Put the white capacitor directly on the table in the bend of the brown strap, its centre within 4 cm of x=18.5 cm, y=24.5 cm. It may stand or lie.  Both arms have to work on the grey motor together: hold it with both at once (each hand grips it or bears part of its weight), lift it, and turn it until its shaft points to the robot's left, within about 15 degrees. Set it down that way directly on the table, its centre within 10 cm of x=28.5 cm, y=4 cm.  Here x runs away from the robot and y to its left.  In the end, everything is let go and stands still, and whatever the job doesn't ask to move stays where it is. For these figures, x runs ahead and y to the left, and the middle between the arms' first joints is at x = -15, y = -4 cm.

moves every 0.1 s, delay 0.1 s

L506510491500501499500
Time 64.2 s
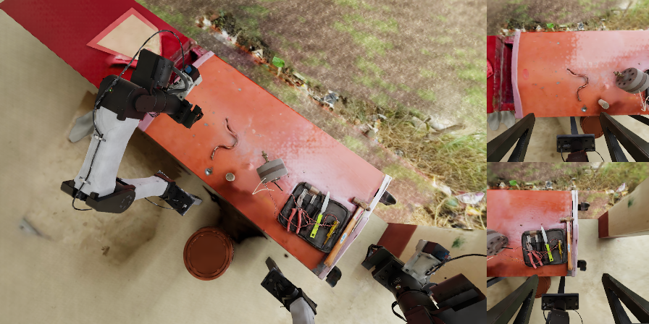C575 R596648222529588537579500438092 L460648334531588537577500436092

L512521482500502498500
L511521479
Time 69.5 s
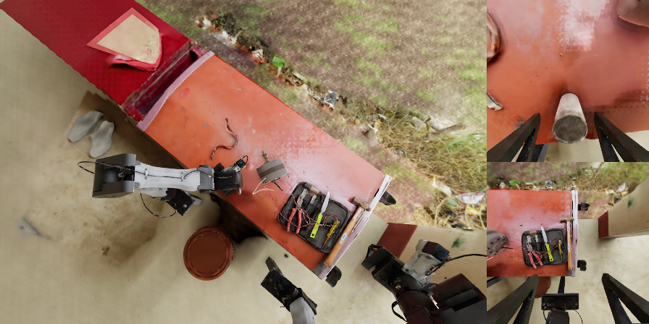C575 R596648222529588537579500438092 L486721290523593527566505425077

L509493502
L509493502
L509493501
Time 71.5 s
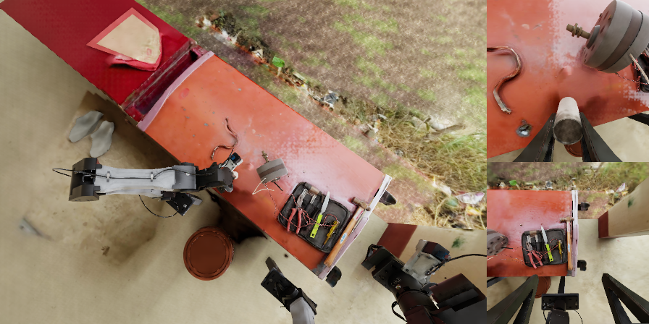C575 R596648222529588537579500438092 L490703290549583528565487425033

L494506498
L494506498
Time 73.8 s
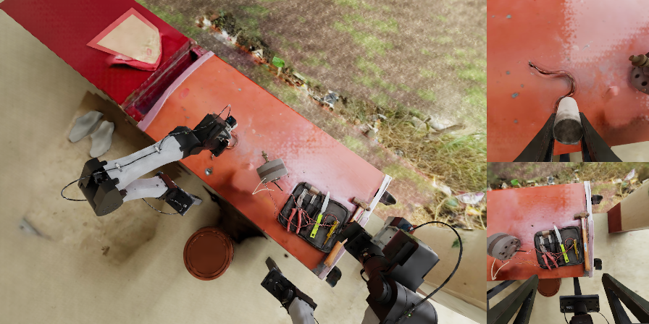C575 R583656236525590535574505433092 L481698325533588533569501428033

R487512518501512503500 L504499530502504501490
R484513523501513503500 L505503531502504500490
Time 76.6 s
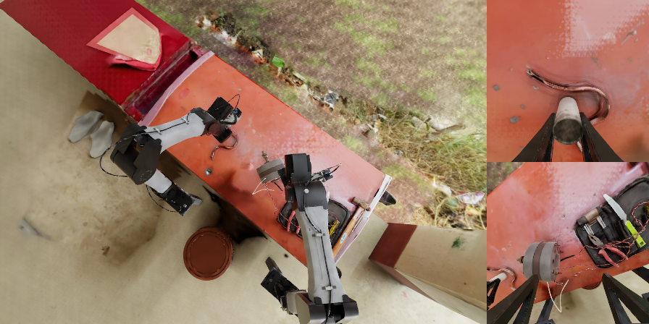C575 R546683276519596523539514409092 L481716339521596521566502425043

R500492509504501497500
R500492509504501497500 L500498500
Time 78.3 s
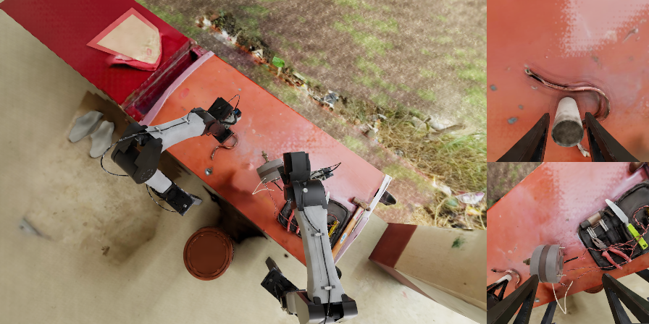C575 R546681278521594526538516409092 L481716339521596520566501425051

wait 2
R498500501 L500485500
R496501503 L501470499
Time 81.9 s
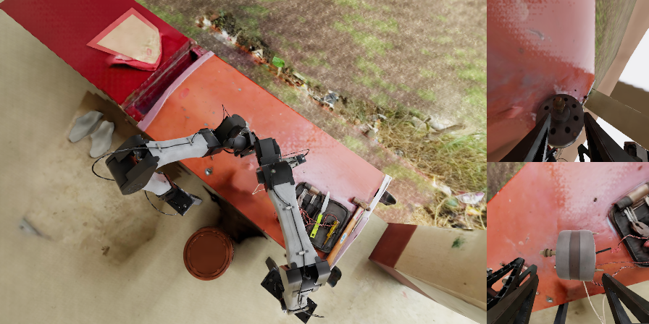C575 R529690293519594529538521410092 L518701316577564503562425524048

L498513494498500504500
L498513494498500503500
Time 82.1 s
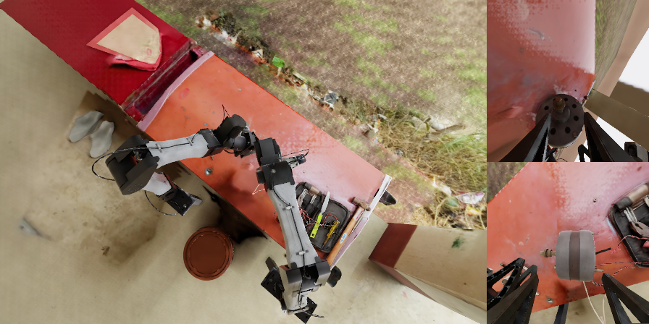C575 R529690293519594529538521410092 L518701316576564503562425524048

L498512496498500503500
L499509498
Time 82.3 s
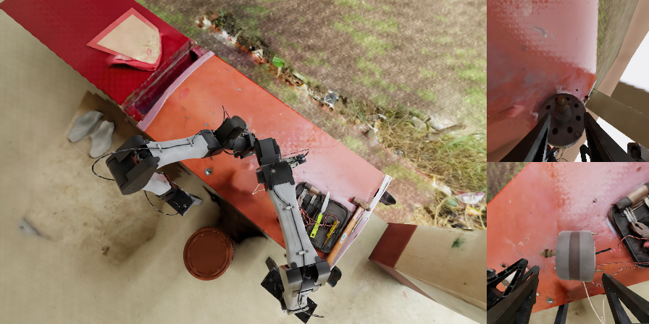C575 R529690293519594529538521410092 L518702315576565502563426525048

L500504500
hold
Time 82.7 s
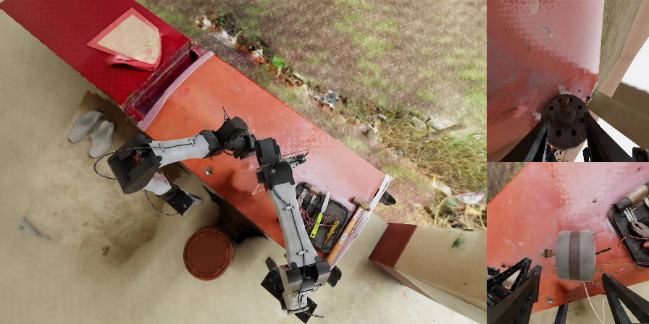C575 R529690293519594529538520410092 L518704315575567502564428525048

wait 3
R500504497
R499508495 L501499501501501501500
R500516493496500499500 L506504500500502502500
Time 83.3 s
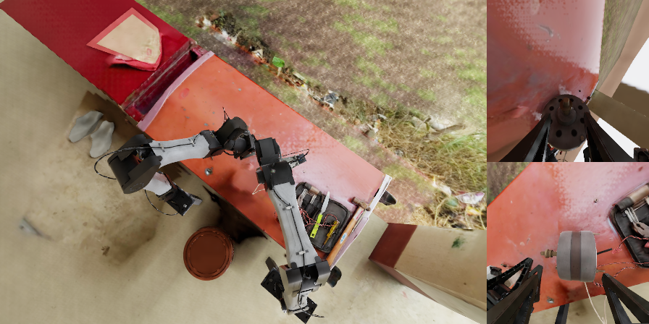C575 R529690293519593531538522410092 L518704315574567502564428526048

R501523489493500499500 L511508500500502502500
R501519491494500499500 L512503502
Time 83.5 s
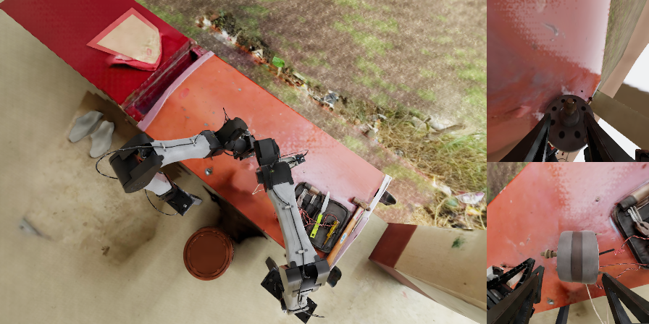C575 R529691293519593531538522410092 L518706314573569500566430526048

R501524491492500499500 L514500503501502500500
R501524492492500498500 L516497505
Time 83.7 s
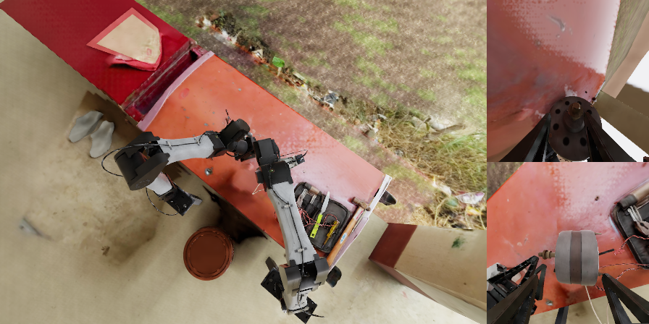C575 R529692293519594529538521410092 L518709313571570498568432527048

R501524493493500499500 L517499504501502499500
R501517493494500499500 L512498503
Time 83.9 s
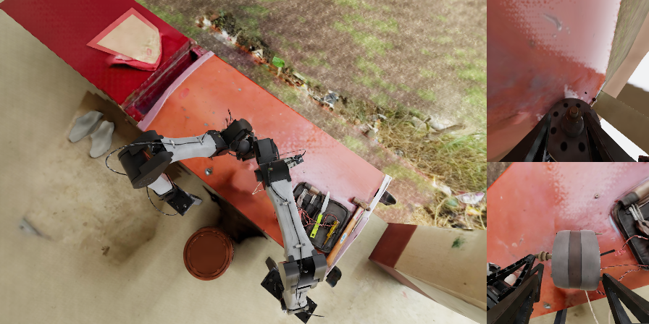C575 R529695293520594527538518409092 L520710314571570498568432526048

R501513493495500499500 L511496504
R501513493495500499500 L512495503502501498500
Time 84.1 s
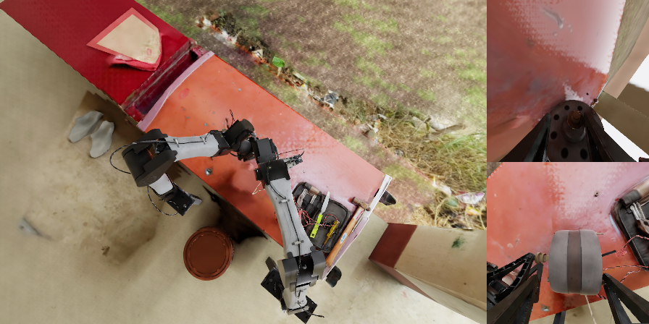C575 R529698293520595525538516409092 L521711313570571497570433526048

R501513493495500499500 L513496503502502499500
R501512493495500499500 L513497504
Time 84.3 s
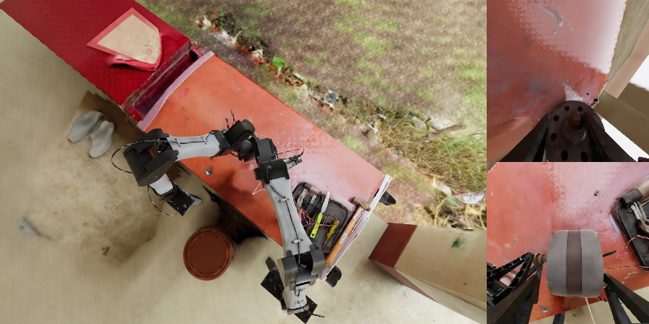C575 R529699293520595524538515409092 L522712313570572496570434526048

R501510494496500499500 L512496505502501499486
R501507495497500500500 L510497504501501499486
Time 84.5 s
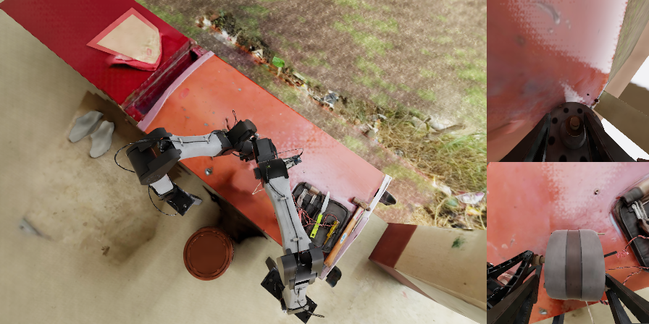C575 R529700293521595523538514409092 L523712313569572496570434526048

R501506495 L509495504502501498494
R501505494 L507494503
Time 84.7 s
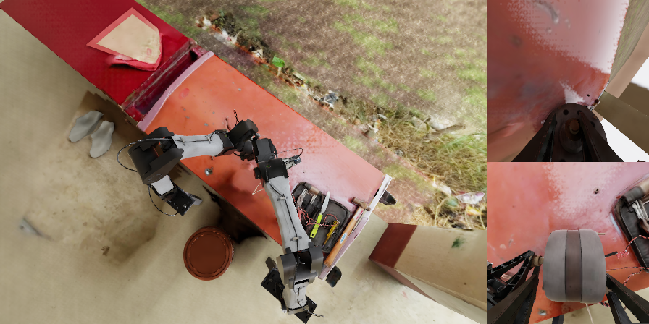C575 R529701293521595523538513409092 L524713313569572495571434526034

R501505494 L507493503
R501505494 L506493503
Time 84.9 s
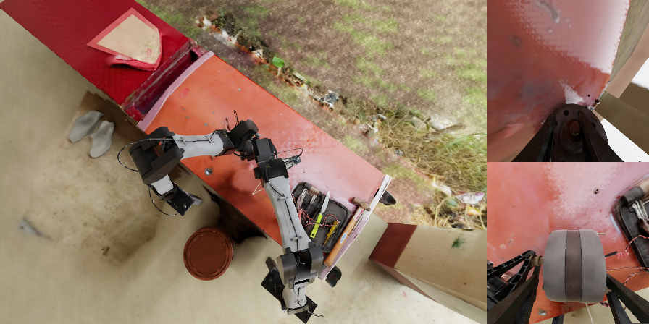C575 R529701293521595523538513409092 L524713313569572495571434526034

R501505494 L506493503
R501505494 L506494503
R501505495 L504495502
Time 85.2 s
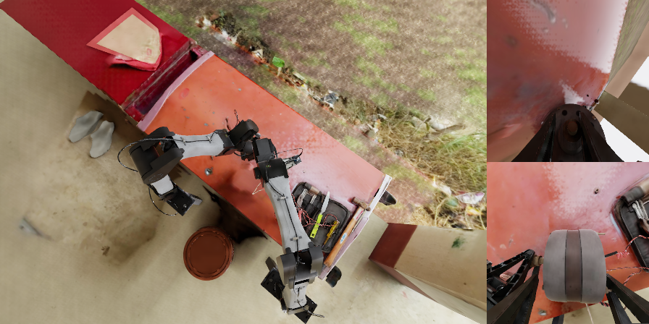C575 R529701293521595523538513409092 L525713314570572495570433525034

R501504495 L502498501
R501502497
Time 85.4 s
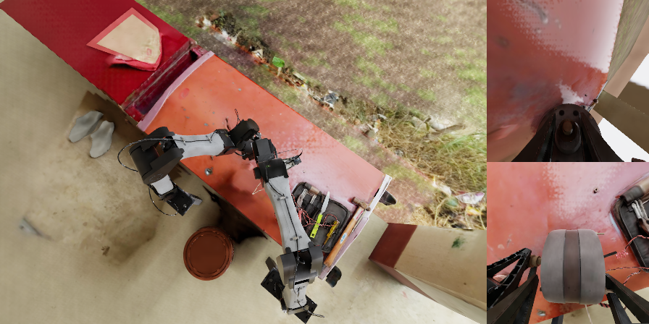C575 R529701293521595522538513408092 L526712314570571496570433525034

R500501498
hold
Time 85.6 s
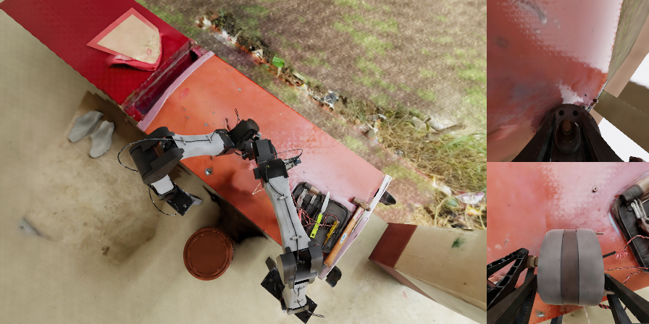C575 R529702292521595521538512408092 L526712314570571496570432524034

hold
L500500500500500501489
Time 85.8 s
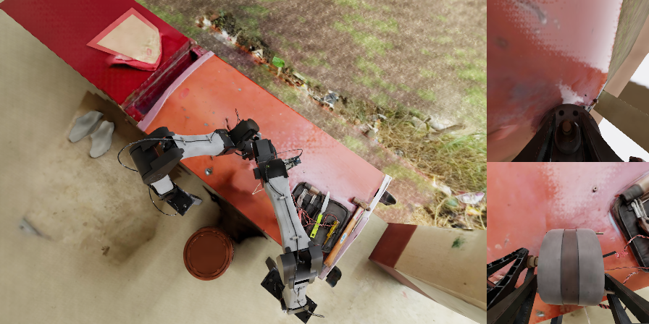C575 R529702292521595521538512408092 L526712314570571496570432524034

L500500500500500501489
R501498500500500500460 L500500500500500500471
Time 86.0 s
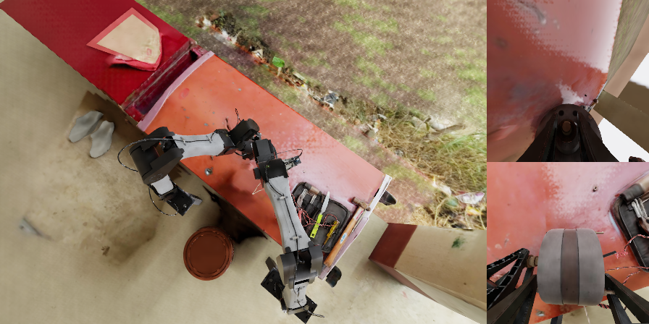C575 R529702292521596521538512408092 L526712314570571496570432524027

R501498500500500500460 L499501500499500501476
R501499500500500500460 L500499500499500500486
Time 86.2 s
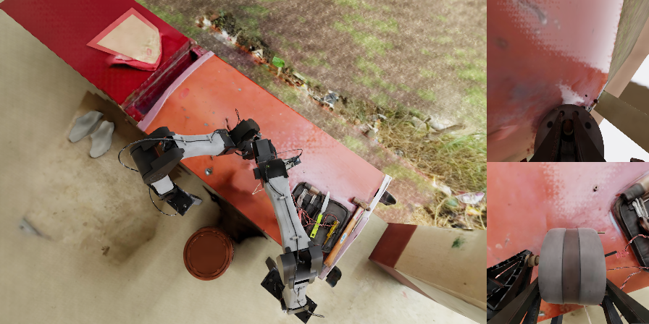C575 R529702292520596521538512408075 L526712314570571496570433524015

R500499500500500499460 L500499500500500500485
R500499500500500500460 L500499500500500500485
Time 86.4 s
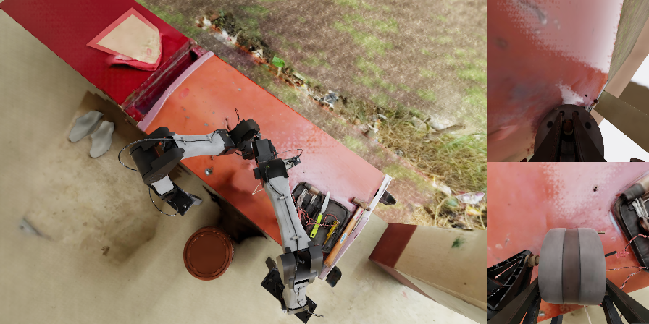C575 R529702292520596521538512408076 L526712314570571496570433524015

R501493500 L500493500
R501487500 L500488500
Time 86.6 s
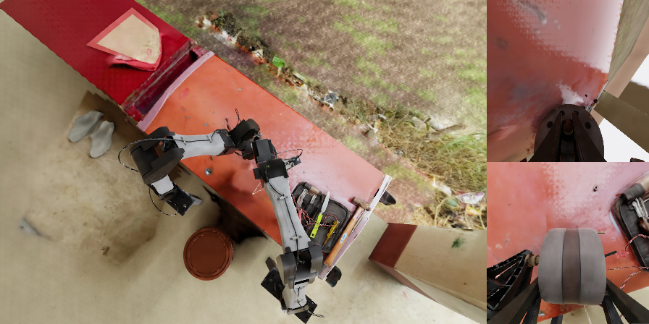C575 R529702292520596521538512408076 L526712314570572496570433524016

R500479500 L500479501
R501471503 L501470503
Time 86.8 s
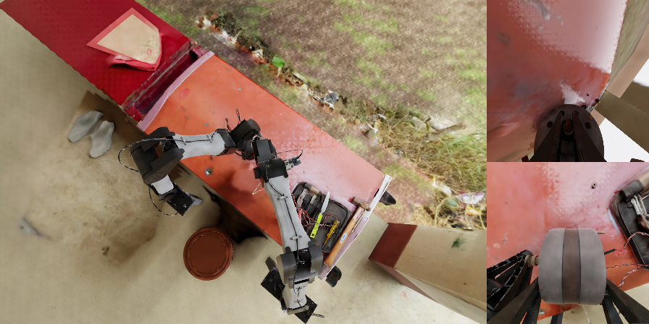C575 R528702291519596519537511408075 L525712313568573494572435524016

R502465506504498498490 L504464505502499495490
R505459509507498496490 L507457508504499493490
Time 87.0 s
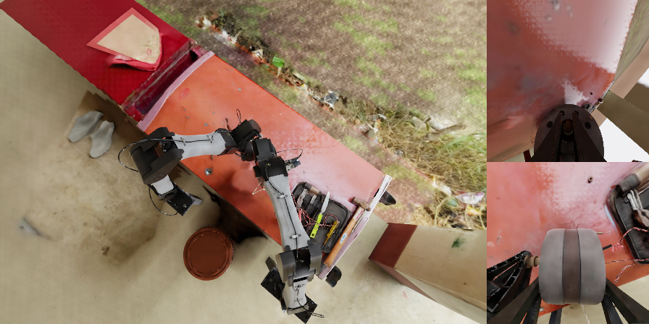C575 R527702289517597514536507407075 L524713311565576491575439526016

R507460512509498495490 L510456510506499491490
R509460513511498494490 L512455512508499489490
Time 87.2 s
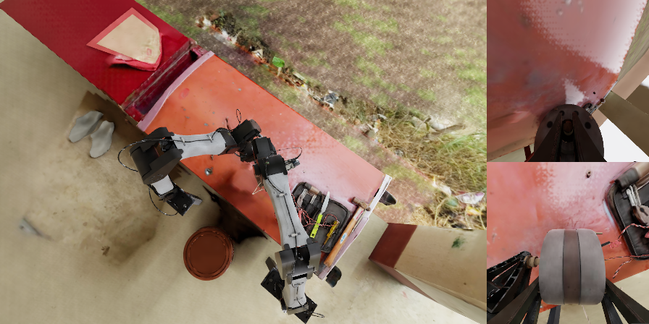C575 R526702289516598512536505407075 L523713310562578489577442528016

R510462513511498494490 L513457513508499488490
R510463513511498494490 L512458512508499488490
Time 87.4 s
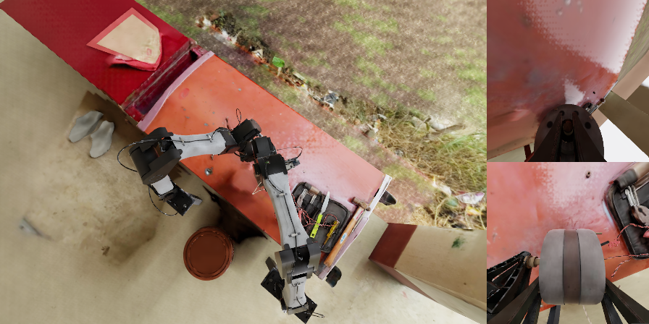C575 R526701289516598512536505407075 L523713310562578489577442528016

R509463513511498494490 L512458512508499489490
R509463513511498494490 L512458513508499489490
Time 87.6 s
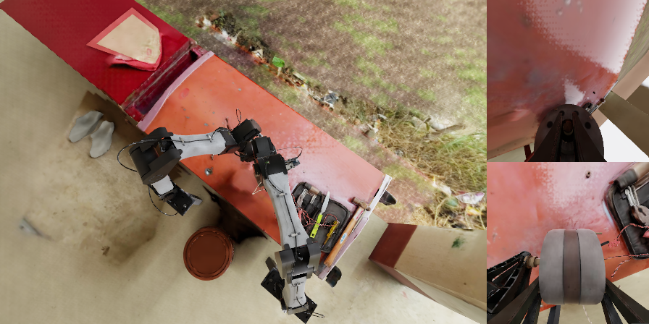C575 R527701289516598512536505407075 L523712310562577490577442528016

R509466512510498495490 L512462512507499489490
R507473509509499496490 L509469508505500491490
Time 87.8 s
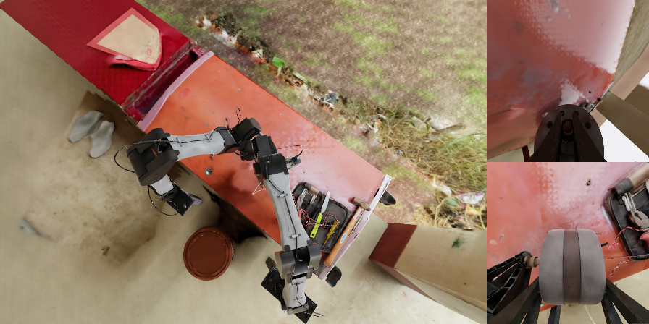C575 R527699290518598513537506407075 L523710311564577492575440527016

R504480504506500498490 L507478503503501493490
R502485501504500499490 L506484499501502495490
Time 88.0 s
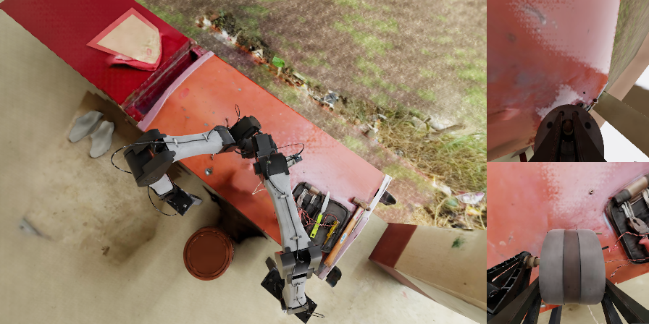C575 R528696292520596518539509408075 L524706314566575496573436526016

R501489501503500500490 L505489498500502496490
R501491500 L504492497499502497490
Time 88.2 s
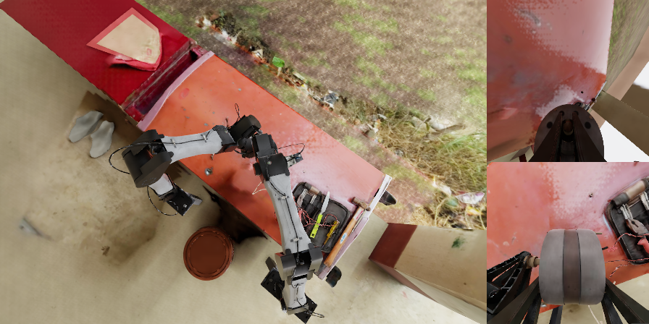C575 R529694292521596519539510408075 L525704314568574497572435525015

R499494500 L503495497498502498490
R498496500 L502497497498502498490
